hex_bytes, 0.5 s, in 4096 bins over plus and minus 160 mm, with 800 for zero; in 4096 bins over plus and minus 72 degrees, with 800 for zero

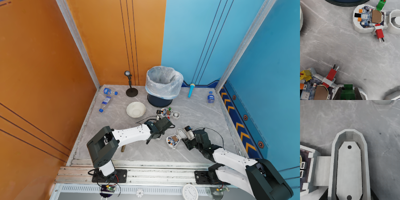R 264 850 352, -34 72 60, 86 -1 51, 42. L 60 765 406, 11 76 64, 99 -1 -15, 15. Camera 865, 1 77 64, 100 -1 0

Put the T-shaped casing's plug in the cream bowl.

800800800800800800FFF9BD50A9288037FA7FBFFF
